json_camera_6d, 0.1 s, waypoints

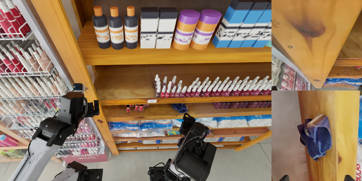R 310 177 849, 14 -46 88, -7 88 47, 65. L -234 59 650, -4 -27 96, 100 -3 4, 95. Camera 836, 0 -63 -78
{"right": {"position": [0.310, 0.177, 0.849], "rotation": [0.988, 0.129, -0.089, -0.072, 0.879, 0.471], "gripper": 0.065}, "left": {"position": [-0.234, 0.059, 0.650], "rotation": [-0.016, -0.961, -0.275, 0.999, -0.028, 0.039], "gripper": 0.095}}

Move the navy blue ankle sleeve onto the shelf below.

{"right": {"position": [0.308, 0.179, 0.850], "rotation": [0.990, 0.119, -0.079, -0.068, 0.881, 0.468], "gripper": 0.066}, "left": {"position": [-0.234, 0.059, 0.650], "rotation": [-0.016, -0.961, -0.276, 0.999, -0.028, 0.039], "gripper": 0.095}}
